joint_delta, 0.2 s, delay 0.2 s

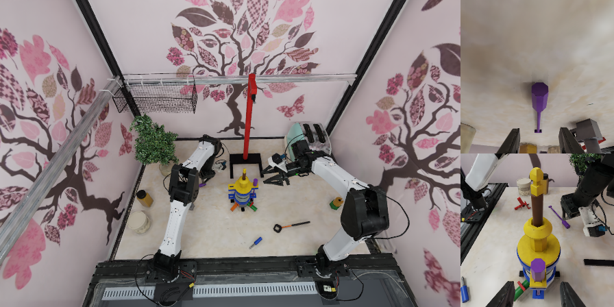R joints 11 97 74 -51 -65 -69, 307 -95 218, -3 92 -40, 100 3 -3, 42. L joints -20 141 127 -91 -13 44, 407 201 62, -15 31 -94, -91 -42 0, 35. Camera -127 63 894, 65 -1 -76, -3 -100 -1

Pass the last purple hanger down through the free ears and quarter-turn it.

R500500500500500500501 L497507453565501497501
